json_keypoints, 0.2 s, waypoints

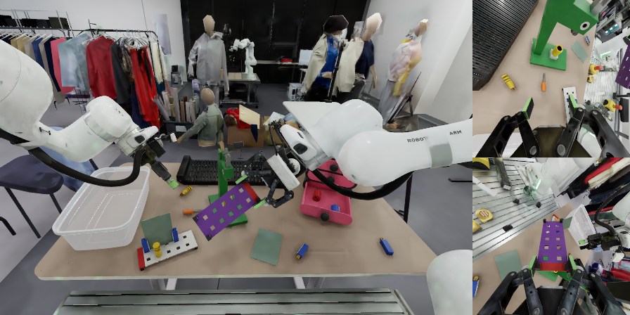R 320 -35 223, -1 73 -68, 48 60 64, 71. L 477 204 131, -14 -61 -78, -81 -38 44, 84. Camera -118 11 589, 86 -3 -50, -2 -100 2
{"right": {"points": [321.3, -123.0, 305.1, 298.7, -62.2, 194.5, 342.2, -7.9, 252.5]}, "left": {"points": [494.6, 276.8, 225.2, 435.5, 184.2, 154.5, 519.4, 223.6, 108.5]}}

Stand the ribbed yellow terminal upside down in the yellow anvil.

{"right": {"points": [331.5, -140.7, 292.6, 310.5, -66.5, 197.4, 340.8, -38.4, 225.7]}, "left": {"points": [496.0, 270.6, 214.8, 453.7, 179.5, 131.3, 535.7, 232.2, 96.4]}}
